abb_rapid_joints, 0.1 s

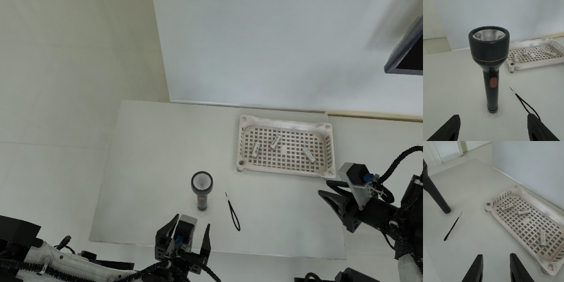R joints -19 45 39 -52 -56 -51, 210 -236 197, 56 68 -48, 76 -65 -1, 28. L joints -101 80 44 -46 -72 -82, 116 60 155, 93 -21 -30, -23 -97 -1, 69. Camera -45 18 874, 46 2 -89, 8 -100 2
T_ROB_R: MoveAbsJ [-19.5,44.6,39.1,-51.6,-55.7,-51.1], vmax, fine, tool0;
T_ROB_R: g_MoveTo 28.1;
T_ROB_L: MoveAbsJ [-100.8,80.4,43.6,-45.8,-72.4,-81.6], vmax, fine, tool0;
T_ROB_L: g_MoveTo 69.3;

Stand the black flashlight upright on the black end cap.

T_ROB_R: g_MoveTo 27.6;
T_ROB_L: MoveAbsJ [-100.9,80.7,43.1,-45.8,-72.7,-81.5], vmax, fine, tool0;
T_ROB_L: g_MoveTo 69.6;
